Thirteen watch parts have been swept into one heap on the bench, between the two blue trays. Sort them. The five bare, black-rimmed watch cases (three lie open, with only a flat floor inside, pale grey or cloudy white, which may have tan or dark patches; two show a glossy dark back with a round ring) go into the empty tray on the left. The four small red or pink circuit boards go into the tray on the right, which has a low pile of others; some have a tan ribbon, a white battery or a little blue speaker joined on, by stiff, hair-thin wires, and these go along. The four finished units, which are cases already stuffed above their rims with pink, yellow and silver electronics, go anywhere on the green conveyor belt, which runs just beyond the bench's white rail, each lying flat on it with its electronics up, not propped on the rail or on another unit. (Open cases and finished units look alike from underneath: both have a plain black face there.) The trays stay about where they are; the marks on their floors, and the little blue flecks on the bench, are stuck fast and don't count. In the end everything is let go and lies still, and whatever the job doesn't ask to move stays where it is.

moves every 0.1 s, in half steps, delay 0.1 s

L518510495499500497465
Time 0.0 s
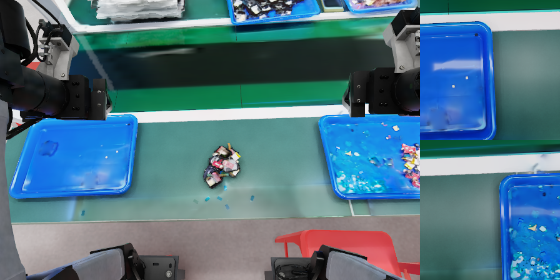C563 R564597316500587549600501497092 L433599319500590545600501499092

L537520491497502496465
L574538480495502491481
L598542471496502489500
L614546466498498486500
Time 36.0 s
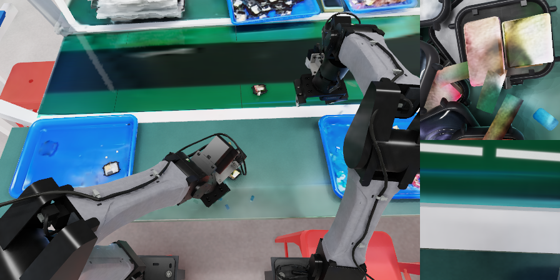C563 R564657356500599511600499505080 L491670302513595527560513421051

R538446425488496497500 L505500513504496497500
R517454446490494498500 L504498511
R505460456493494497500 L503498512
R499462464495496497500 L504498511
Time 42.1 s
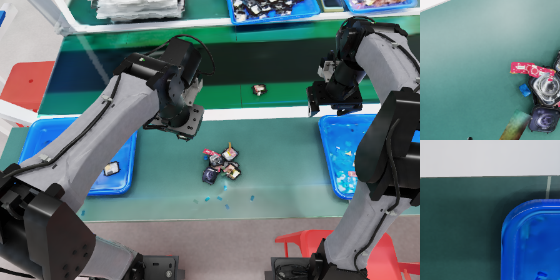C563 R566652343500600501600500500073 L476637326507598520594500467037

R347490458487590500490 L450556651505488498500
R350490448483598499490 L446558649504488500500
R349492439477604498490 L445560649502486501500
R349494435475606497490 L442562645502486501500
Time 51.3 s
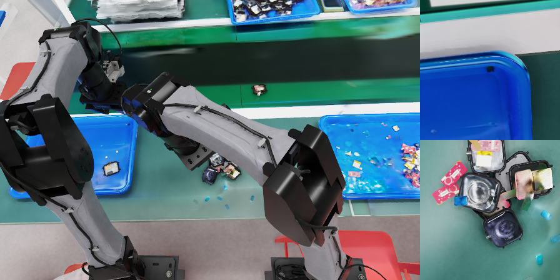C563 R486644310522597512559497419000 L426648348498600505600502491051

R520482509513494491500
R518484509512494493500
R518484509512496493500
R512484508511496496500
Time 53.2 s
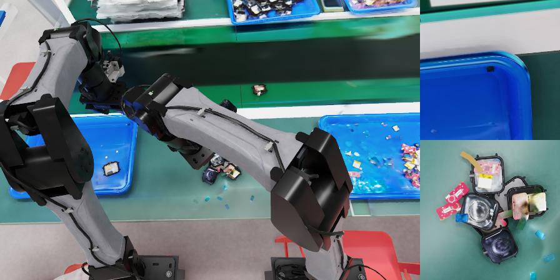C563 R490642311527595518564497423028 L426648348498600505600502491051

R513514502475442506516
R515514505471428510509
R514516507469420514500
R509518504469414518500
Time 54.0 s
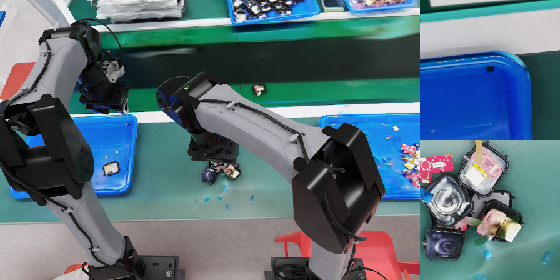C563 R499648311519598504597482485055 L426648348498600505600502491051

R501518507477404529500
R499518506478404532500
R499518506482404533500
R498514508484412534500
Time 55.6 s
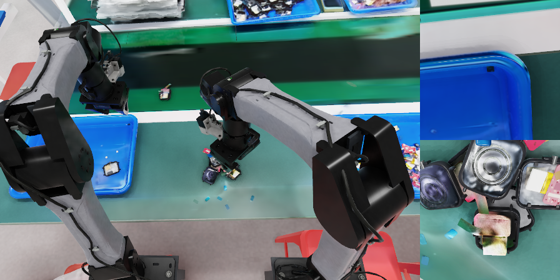C563 R504655311498599488570510571055 L426648348498600505600502491051

hold
hold
hold
hold
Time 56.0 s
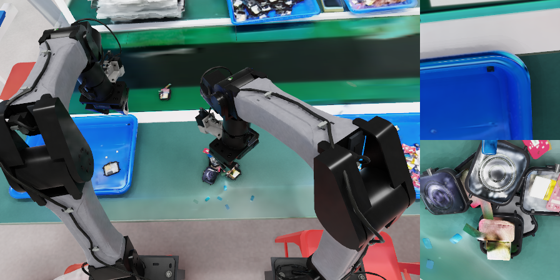C563 R503655312496599488570512571055 L426648348498600505600502491051

hold
R508520497503500499500
R513540495505500498500
R515558496507500499500
R511562505511500501500
R503556512513500502500
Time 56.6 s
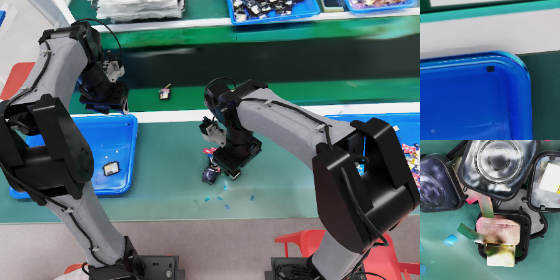C563 R505662308496599487570512570055 L426648348498600505600502491051

R498546519513500502500
R494532522513498502500
R496528518509498500500
R498526513506498496500
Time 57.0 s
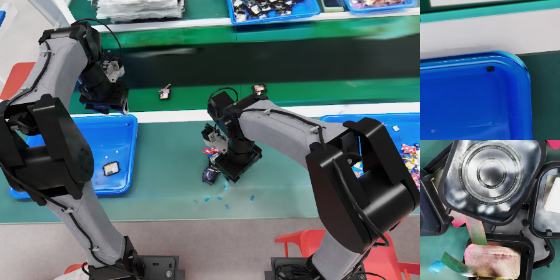C563 R505668309495599490570511571055 L426648348498600505600502491051

R501526507
R504526506
R505526503501500494500
R505522503499500493500
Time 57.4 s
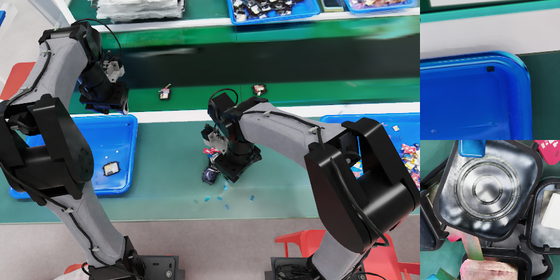C563 R504669310493599493570510571055 L426648348498600505600502491051

R505522503499498493500
R505520503499498493500
R506520501499498493500
R506520501499498493500
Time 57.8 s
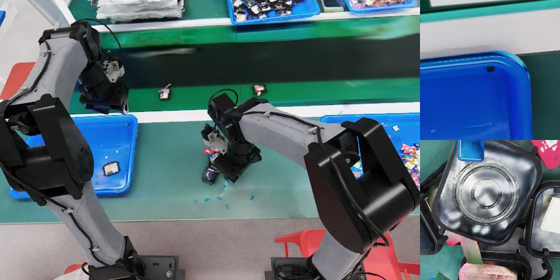C563 R504670310492599493570510571055 L426648348498600505600502491051

R507518499497500492500
R505516498499500493495
R504508500500500496495
R504502502501500498490
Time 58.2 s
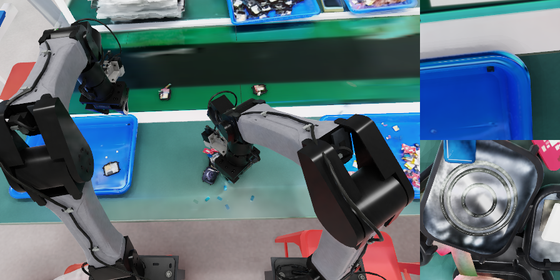C563 R505672310494600492570510571054 L426648348498600505600502491051

R502500501501500498490
R500500500500500500490
R498500499500500500490
R498500499500500500490
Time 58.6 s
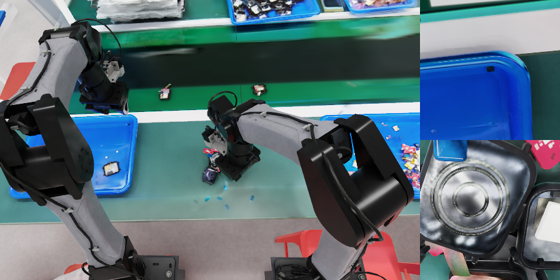C563 R505672310496600493570508571040 L426648348498600505600502491051

R498500499499500502490
R499500497499500502495
R498500499499500502495
R498488499500500500495
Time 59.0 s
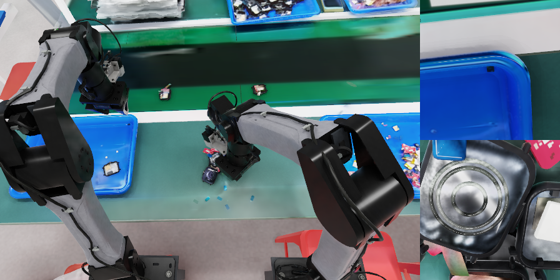C563 R505672310496600493570508571038 L426648348498600505600502491051

R500478500500500500505
R500460500504506502500
R502442501508510502500
R504422497522522506500
R504402495535534510500
R506394487544546514500
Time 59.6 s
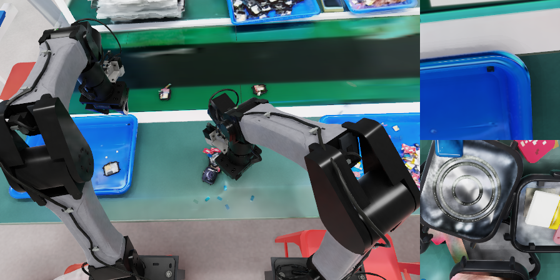C563 R506668310494600497574506568038 L426648348498600505600502491051

R507398486551554518500
R506412492548554521500
R504418500547552522500
R502432510539544521500
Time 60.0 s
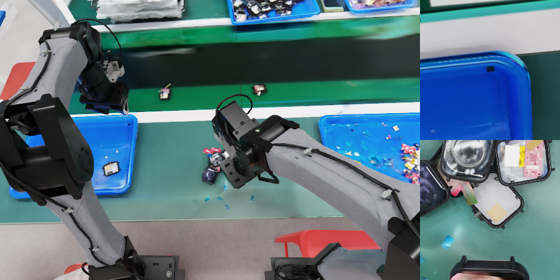C563 R508654305489598519586499552038 L426648348498600505600502491051

R501444512533536518500
R499460515524524514500
R497470516519516511500
R494474517515510510500
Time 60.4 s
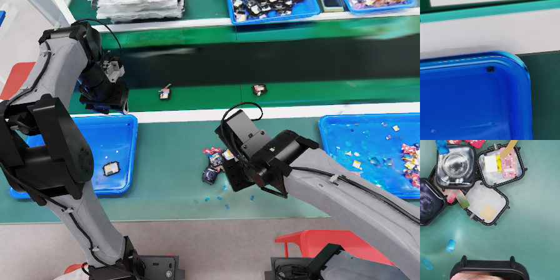C563 R509649304488594531592499539038 L426648348498600505600502491051

R493474514514508509500
R493474514514506507500
R493474514514504507500
R494476513513502506500
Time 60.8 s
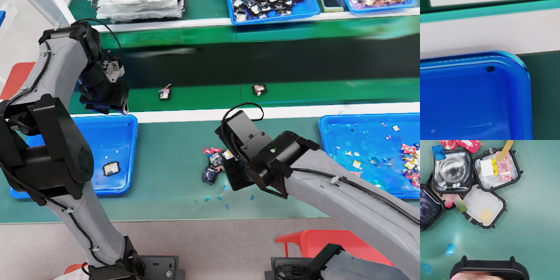C563 R509648305488593534593499536038 L426648348498600505600502491051

R496484509509502504500
R497492505
hold
hold
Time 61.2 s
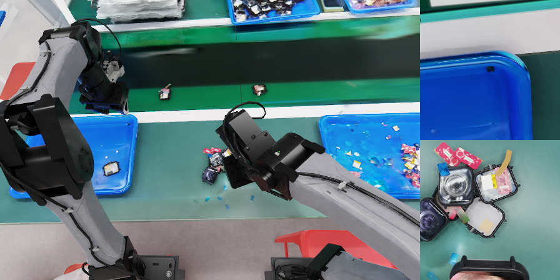C563 R508646306486591538594499535038 L426648348498600505600502491051

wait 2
R510506520496502500500
R522510542494504499500
R544520585488510501500
R553528616484510501500
R555526641483508503500 L519502487503504499500
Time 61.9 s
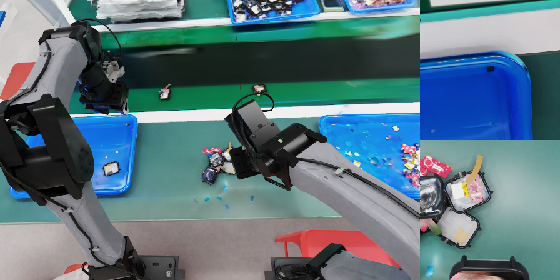C563 R515649313492593536596498527038 L426649348498600505600502491051

R554526648484504506500 L540504472504506497500
R553528649483504507500 L577500446509512495500
R558532647481504507500 L608478436520518496500
R559536641480504506500 L636464434529522494500
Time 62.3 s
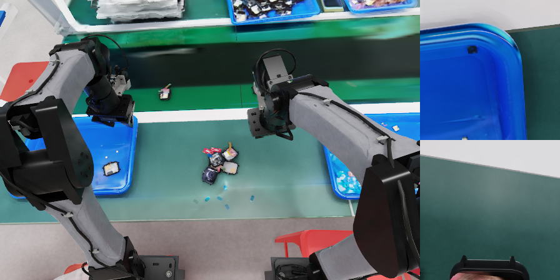C563 R527653339497595531599498516038 L430655339499600499599501488051

R565542629474506503500 L644466436532522493500
R568548617470508503500 L643480433531518490500
R573552608466510502500 L642488430528516489500
R567560587463510502500 L642490430526514488500
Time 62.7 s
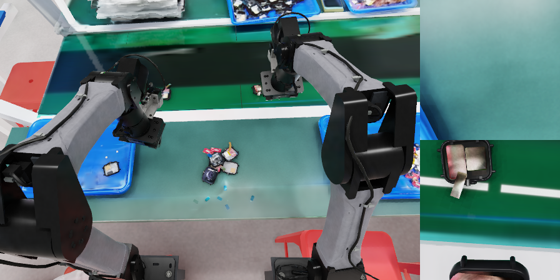C563 R538657367500596529600498507038 L452654324500600508596502472051

R561568567463508504500 L641490432528512487500
R543586525463504504500 L628492437526510488500
R529600490464500505500 L613494443525506490500
R514598458464496505500 L583490466522500491500
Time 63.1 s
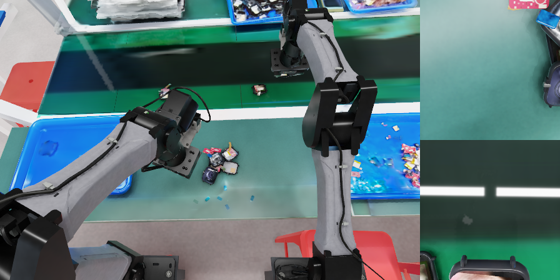C563 R548663387503597526600497500038 L474656309506599515591501458051

R506582459472494507500 L561490478520496492500
R504556469480496506500 L534484498517492493500
R504548469481496507500 L519480507514490493500
R505538476486496507500 L511478510513492495500
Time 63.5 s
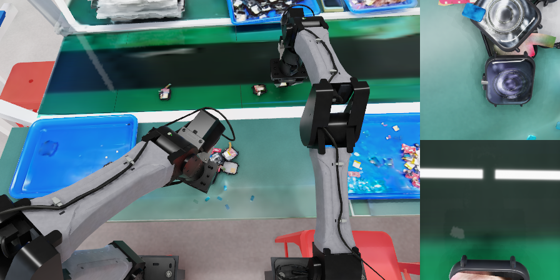C563 R548670385503598518600497501038 L483657304507598519590501457051

R505538476486496507500 L509480509512494494500
R503532479486496507500 L510480507512498494500
R505526485490498506500 L510480507512498494500
R504522487490498506500 L508482506509500495500
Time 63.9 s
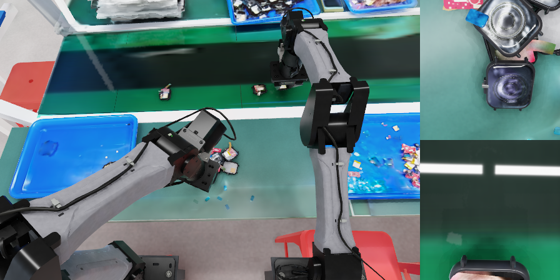C563 R548672383503599516600497501038 L483657304507598520591502459051

R502522487490498506500 L505490504
R498522486491498505500
R494512488495498502500
R495500491
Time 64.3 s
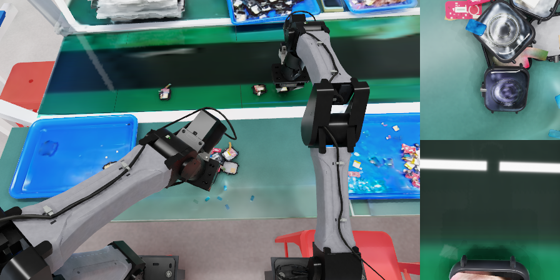C563 R549675383500599514600499502038 L484655305509597524591502459051

R497498492
R496498494
R496498494
R499498493
R499498493
R501498494
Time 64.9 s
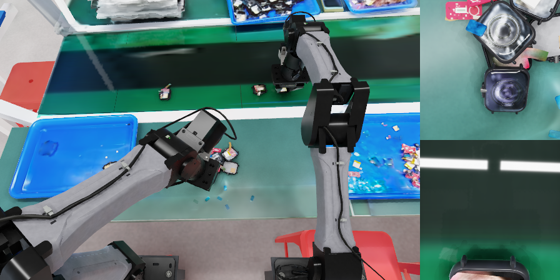C563 R549675382500599514600500502038 L484655305509597524591502459051

hold
hold
hold
R500498500498502499514 L510518502503500499500
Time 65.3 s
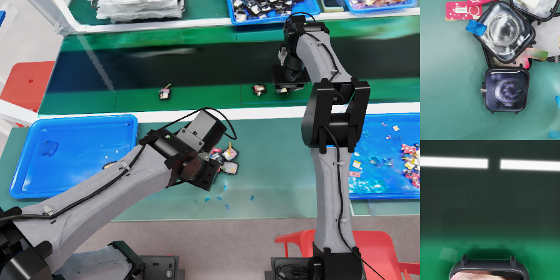C563 R549675382500599513600500502038 L484655305509597524591502459051

R500498500498502499514 L517536506
R503476499500502500510 L523558509505500498500
R502454505 L520572514
R516422485503500499500 L516570517
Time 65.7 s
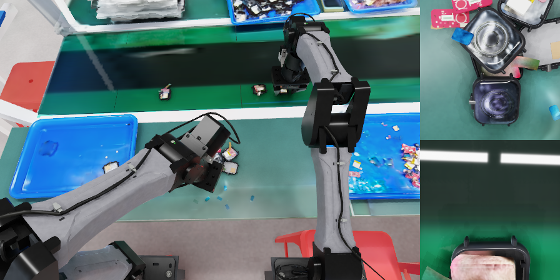C563 R549675380500599510600500502051 L487659305511596526591501458051

R528398465 L514558522
R548396423499496497500 L511542519
R572388401503496499500 L507536514
R584394398508496497500 L502532510
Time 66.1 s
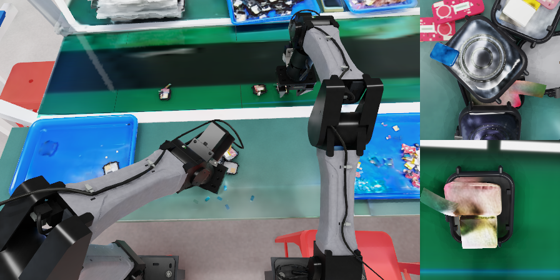C563 R552667370500600503600500503051 L489666307511596527591501458051

R587408411512494497500 L499530506
R576432430515492496500 L496528505
R563446442513490495500 L493526501
R548456465513490495500 L491524500
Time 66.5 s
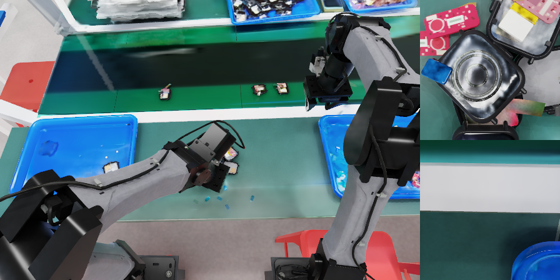C563 R564656351499600499600501503051 L490668309512595528591501458051

R537460482515492496500 L490522498
R525468503515494496500 L490522498496498505500
R516474512515496496500 L488520497496498505500
R512478521515496496500 L488520497496498505500
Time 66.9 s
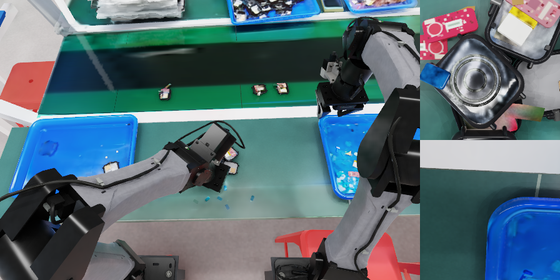C563 R570652343499600499600501506051 L490669309513595529591501458051

R510478520515498496500 L489518495
R510478520515498496500 L495510497499498502495
R510478520515500496500 L497504501500498500495
R508480520513500495500 L499500502500498500490
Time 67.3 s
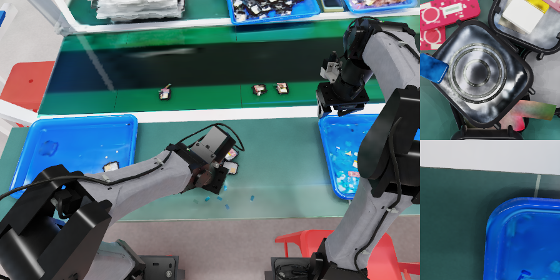C563 R570652343499600500600501507051 L489671308511596527591501458048

R507486514510500498500 L499500502500498500490
R505494509 L500500500500500500490
R504498506 L500498500500500500490
L500498500500500500490
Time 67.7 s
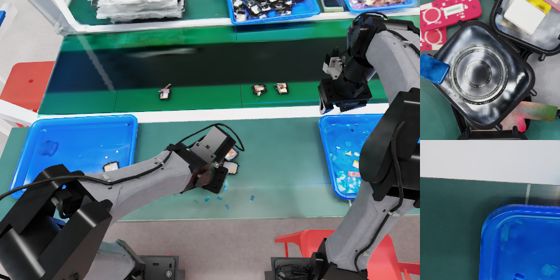C563 R571649345500600504600499507051 L489671308511596527591502458038

L500498500500500500495
L500498500500500500495
L499488497500500500495
L499476497500500500505
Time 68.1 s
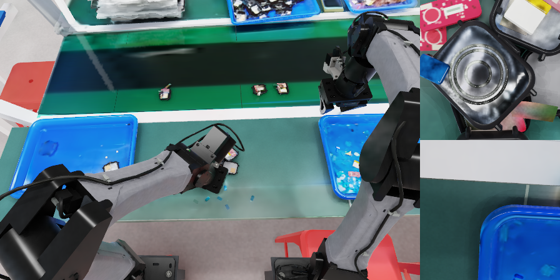C563 R571649345500600505600499507051 L489671308511596527591502458037

L496452494501492498500
L495428491502486496500
L496396489507468490500
L494376488510454485500
L490378480508446484500
